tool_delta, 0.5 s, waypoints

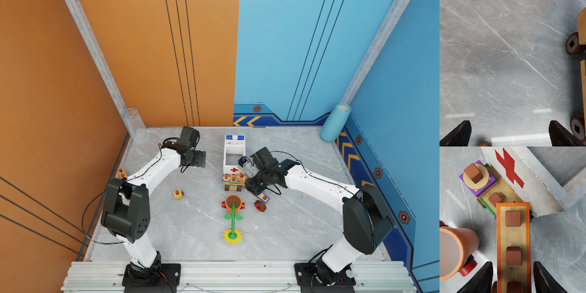R 125 768 446, -31 89 32, 68 -3 73, 45. L -127 735 548, 4 86 51, 100 -1 -7, 84. Camera 871, -1 76 65, 100 1 0

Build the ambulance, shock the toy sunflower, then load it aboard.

R512500464501505501501 L500500500500500500499
